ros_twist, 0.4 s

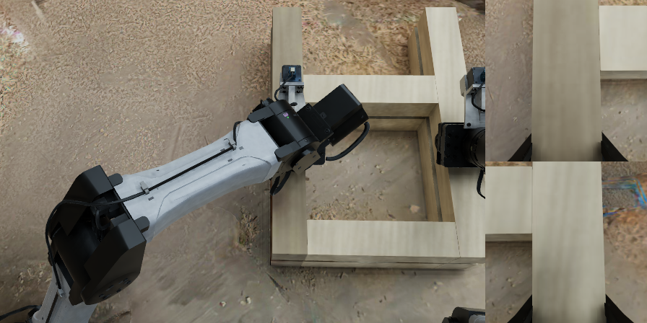R 322 -334 100, 47 -2 -88, -2 -100 1, 55. L 328 -53 104, 47 0 -88, -2 -100 -1, 53. Camera -1 -1 859, 36 3 -93, 0 -100 -3

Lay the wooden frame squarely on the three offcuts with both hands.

right_twist: {linear: {x: 0.002, y: 0.004, z: 0.001}, angular: {x: -0.01, y: 0.01, z: 0.00}}
right_gripper: {position: 0.084}
left_twist: {linear: {x: 0.001, y: -0.002, z: 0.002}, angular: {x: 0.00, y: -0.01, z: -0.01}}
left_gripper: {position: 0.084}
